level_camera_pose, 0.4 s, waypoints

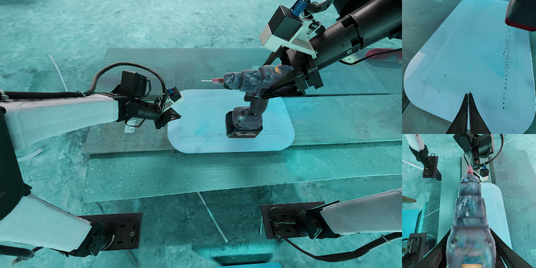R 148 232 233, -66 75 0, -2 -1 100, 54. L -82 467 293, 71 66 25, 36 -3 -93, 0. Camera 685, 2 91 42, 100 -2 0
R537558308434575500498499600054 L480617323571566525536497407000

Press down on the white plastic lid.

R536560307432574498497500600013 L483623326569568524534498406000
